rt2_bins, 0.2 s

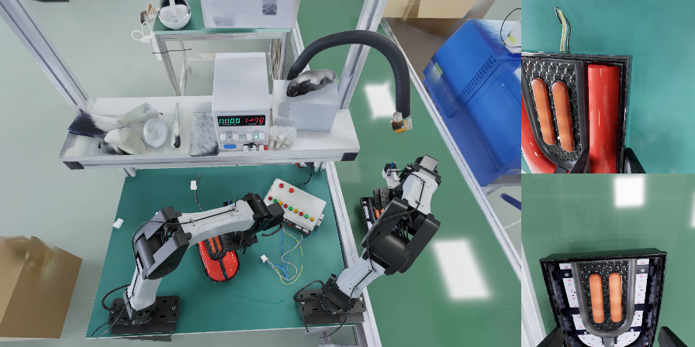R 278 -500 100, 18 -4 -98, -6 -100 3, 73. L 172 22 70, 0 36 -93, 32 -88 -34, 27. Camera -111 -50 945, 53 -3 -85, -5 -100 1

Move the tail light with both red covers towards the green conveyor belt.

0 128 128 128 128 128 128 55 128 129 124 131 130 128 255
